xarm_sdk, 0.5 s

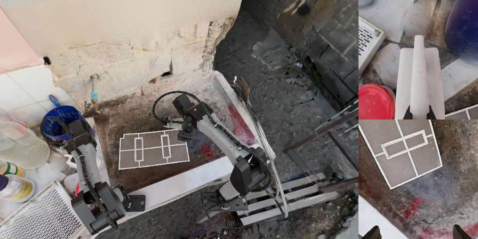R 276 -55 187, 24 12 -96, 95 -23 21, 76. L 176 407 144, 6 51 -86, 98 -20 -5, 14. Camera -137 -9 965, 52 -2 -85, -3 -100 1
right.set_servo_cartesian([276.1, -54.9, 186.8, 167.9, -10.0, 78.5])
right.set_gripper_position(696)
left.set_servo_cartesian([175.6, 406.7, 144.1, -176.8, -30.8, 76.6])
left.set_gripper_position(130)

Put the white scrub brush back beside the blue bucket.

right.set_servo_cartesian([277.1, -23.7, 163.4, 168.1, -5.9, 90.9])
right.set_gripper_position(693)
left.set_servo_cartesian([172.3, 478.1, 156.9, -179.4, -34.3, 88.9])
left.set_gripper_position(77)
